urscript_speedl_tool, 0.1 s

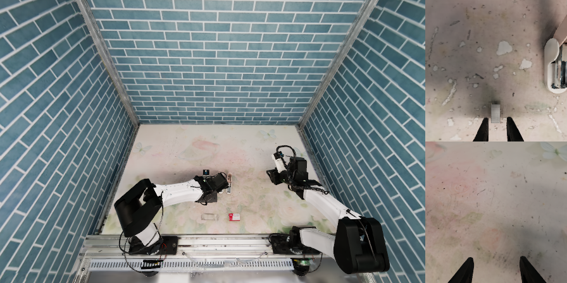R 317 785 453, -26 68 68, 94 1 35, 49. L -20 843 344, -1 94 34, 100 0 1, 20. Camera 884, 1 77 63, 100 -1 0

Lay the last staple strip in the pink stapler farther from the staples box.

speedl(in_tool([0.000, 0.000, 0.000, 0.00, 0.00, 0.00]), a=5) # right
rq_move(123) # right
speedl(in_tool([-0.007, -0.001, 0.021, 0.00, 0.00, 0.00]), a=5) # left
rq_move(201) # left
